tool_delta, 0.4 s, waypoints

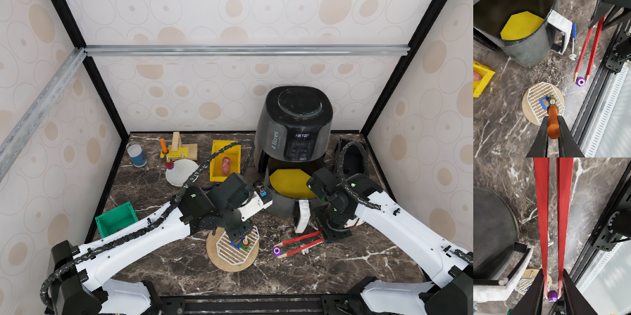R 262 726 299, 2 100 1, 27 1 -96, 25. L 33 667 304, 46 86 24, 46 0 -89, 15. Camera 884, 0 78 63, 100 -1 0

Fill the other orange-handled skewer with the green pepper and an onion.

R500500500500500500489 L495498512500501500485
